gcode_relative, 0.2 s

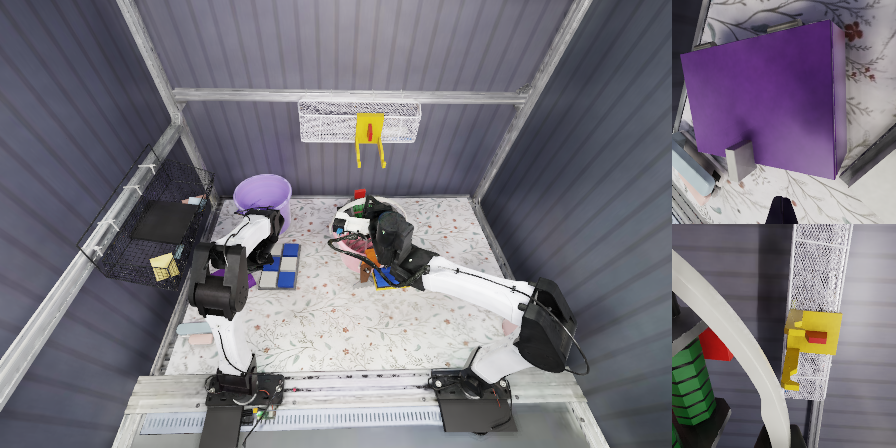R 389 -38 344, 99 14 -4, 3 4 100, 8. L 322 344 101, -8 52 -85, 45 -74 -50, 0. Camera -141 71 878, 64 -2 -76, -2 -100 1

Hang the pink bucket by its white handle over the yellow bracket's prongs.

T1 G91 G1 X1.8 Y-5.3 Z2.3 A-0.2 B0.1 C-1.9 S0.0
